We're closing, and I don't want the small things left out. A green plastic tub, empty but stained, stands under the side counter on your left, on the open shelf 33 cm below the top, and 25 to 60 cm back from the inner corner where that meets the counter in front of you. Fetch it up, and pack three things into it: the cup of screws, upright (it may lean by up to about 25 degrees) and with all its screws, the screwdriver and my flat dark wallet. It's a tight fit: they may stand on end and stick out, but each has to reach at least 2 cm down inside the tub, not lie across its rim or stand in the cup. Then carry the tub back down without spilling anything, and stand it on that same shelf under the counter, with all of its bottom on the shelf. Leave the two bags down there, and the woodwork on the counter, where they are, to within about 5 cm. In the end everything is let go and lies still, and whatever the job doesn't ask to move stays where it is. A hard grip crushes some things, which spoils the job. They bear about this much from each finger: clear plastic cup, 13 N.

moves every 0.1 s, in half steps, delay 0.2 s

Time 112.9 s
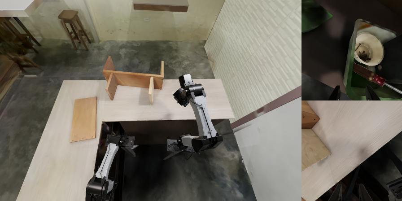C561 R549685351493594532570528434025 L403806218428568486455470584035

hold
hold
hold
hold
hold
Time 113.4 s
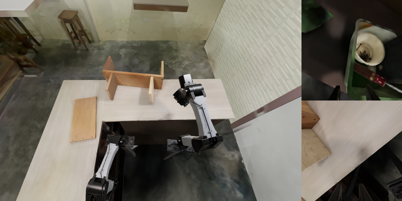C561 R549685351493594532570528434025 L404806218428568486455470584035

hold
hold
hold
hold
hold
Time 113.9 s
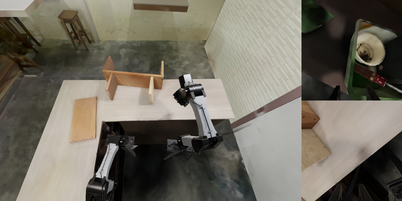C561 R549685351493594532570528434025 L404806218428568485455470584035

hold
hold
hold
hold
hold
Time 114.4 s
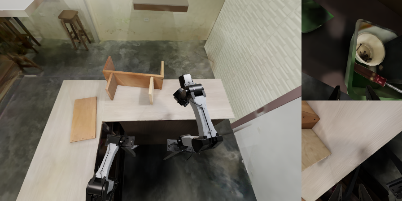C561 R549685351493594532570528434025 L404806218428568485455470584035

done
